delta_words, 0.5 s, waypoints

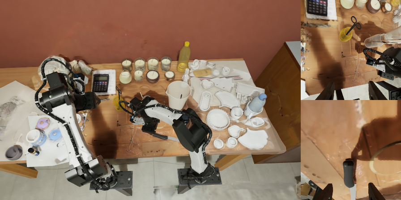R -4 934 379, 13 99 -5, 31 0 95, 49. L -259 675 404, 26 83 49, 95 -30 0, 49. Camera 1000, -2 85 52, 100 2 0

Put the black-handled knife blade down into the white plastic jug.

R right 17 down 6 near 8 tipnear 2 tipright 6 open 1 L right 0 open 1
